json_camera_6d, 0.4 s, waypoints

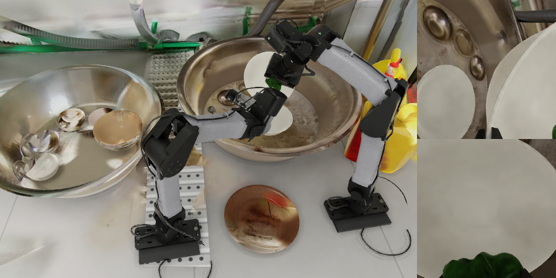R 218 -195 1016, -12 13 98, 92 39 5, 53. L 168 -124 1046, 12 -45 89, 43 -78 -45, 6. Camera 944, 0 -66 -75
{"right": {"position": [0.218, -0.195, 1.016], "rotation": [0.381, -0.909, 0.169, 0.917, 0.394, 0.054], "gripper": 0.053}, "left": {"position": [0.168, -0.124, 1.046], "rotation": [-0.897, -0.432, -0.099, 0.426, -0.783, -0.454], "gripper": 0.006}}

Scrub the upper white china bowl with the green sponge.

{"right": {"position": [0.211, -0.207, 1.009], "rotation": [0.417, -0.900, 0.125, 0.899, 0.429, 0.091], "gripper": 0.050}, "left": {"position": [0.168, -0.123, 1.047], "rotation": [-0.895, -0.434, -0.100, 0.430, -0.783, -0.449], "gripper": 0.000}}
